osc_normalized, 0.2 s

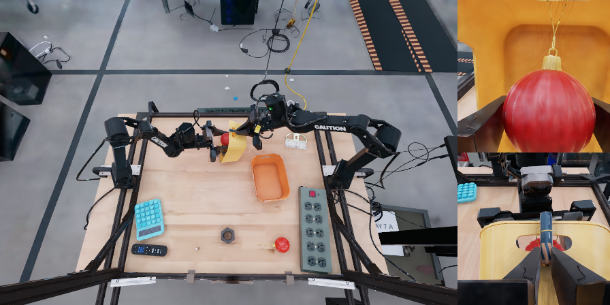R 165 -30 197, -2 89 -45, 100 2 -1, 9. L 167 16 120, 15 -98 -15, -99 -16 0, 60. Camera -254 1 924, 41 1 -91, 1 -100 -1

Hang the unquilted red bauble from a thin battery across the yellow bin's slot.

[-0.001, 0.000, -0.003, 0.000, 0.000, 0.000, 1.00, 0.000, -0.016, -0.012, -0.061, 0.003, 0.001, 0.52]
